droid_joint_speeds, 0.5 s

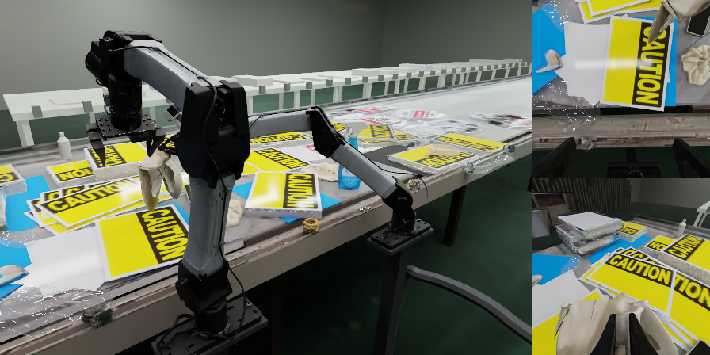R joints 43 144 133 -5 0 -1, 530 176 232, 70 66 -27, 68 -73 1, 15. L joints 12 77 97 -84 7 12, 274 350 304, 45 -1 -89, -3 -100 0, 95. Camera -490 542 534, 75 -56 -36, -60 -80 0

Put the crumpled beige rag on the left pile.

[0.12, 0.10, -0.01, 0.05, 0.00, 0.01, 0.99, 0.00, 0.00, 0.00, 0.00, 0.00, 0.00, 0.00]
